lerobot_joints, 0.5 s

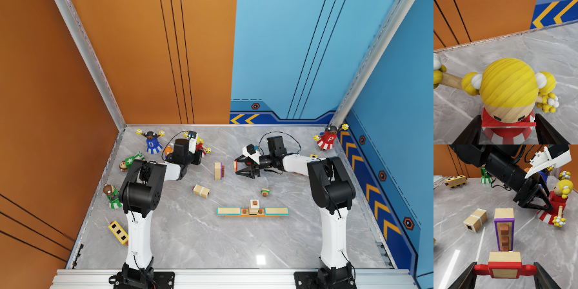R joints 15 126 80 -2 -68 -45, 424 -30 86, 0 96 -28, 100 -1 -2, 63. L joints -13 123 68 24 5 3, 546 163 50, 82 -28 -50, -32 -95 -1, 59. Camera -122 63 883, 64 0 -77, 0 -100 0
{"right_j1.pos": 14.9, "right_j2.pos": 126.3, "right_j3.pos": 80.0, "right_j4.pos": -1.6, "right_j5.pos": -67.7, "right_j6.pos": -45.0, "right_grip.pos": 67, "left_j1.pos": -13.4, "left_j2.pos": 122.7, "left_j3.pos": 68.0, "left_j4.pos": 24.5, "left_j5.pos": 4.6, "left_j6.pos": 2.9, "left_grip.pos": 63}

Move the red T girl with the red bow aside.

{"right_j1.pos": 14.8, "right_j2.pos": 126.4, "right_j3.pos": 80.7, "right_j4.pos": -1.4, "right_j5.pos": -69.0, "right_j6.pos": -45.5, "right_grip.pos": 24, "left_j1.pos": -13.4, "left_j2.pos": 125.1, "left_j3.pos": 70.3, "left_j4.pos": 24.6, "left_j5.pos": 4.5, "left_j6.pos": 2.8, "left_grip.pos": 62}
